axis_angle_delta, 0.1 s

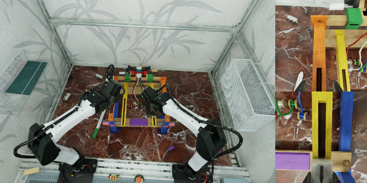R 284 -95 134, 31 2 -95, 5 -100 -1, 26. L 343 144 221, 72 4 -69, 6 -100 1, 36. Camera -155 -23 967, 57 3 -82, 6 -100 0

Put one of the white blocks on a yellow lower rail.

right position: 0.7 0.0 0.0; rotation: 0.02 0.62 0.78 0.9; gripper: 2.3
left position: 0.0 0.0 0.0; rotation: 0.10 0.66 -0.74 0.1; gripper: 3.5
